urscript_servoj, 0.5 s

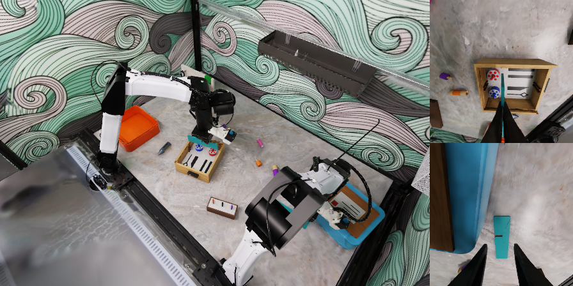R joints -7 110 77 -57 0 77, 346 -350 59, 1 0 -100, -100 -10 -1, 45. L joints -37 113 97 -71 -1 32, 307 69 124, 6 -2 -100, -94 -34 -5, 4. Camera -96 -360 821, 46 44 -77, 69 -72 0
servoj([-0.1249, 1.9240, 1.3470, -0.9999, -0.0019, 1.3408]) # right
rq_move(135) # right
servoj([-0.6414, 1.9756, 1.6865, -1.2378, -0.0159, 0.5607]) # left
rq_move(246) # left

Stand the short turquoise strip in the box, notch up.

rq_move(136) # right
servoj([-0.6404, 2.0093, 1.6631, -1.2210, -0.0042, 0.5618]) # left
rq_move(255) # left
